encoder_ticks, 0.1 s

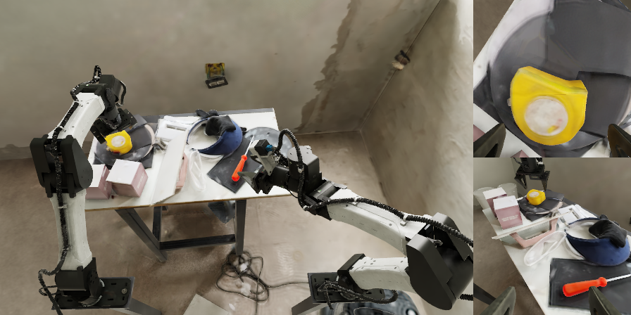R joints 36 74 39 15 -18 -6, 295 -81 199, 53 78 -34, 82 -57 -1, 66. L joints -2 135 126 -69 -11 -42, 509 377 93, 21 18 -96, 66 -75 0, 94. Camera -129 -31 863, 56 -2 -83, -2 -100 1
2457,2896,2495,2214,1841,1978,66,2028,3586,3486,1261,1925,1567,94

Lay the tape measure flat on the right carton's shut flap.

2457,2896,2495,2214,1841,1978,66,2033,3584,3497,1269,1897,1567,94
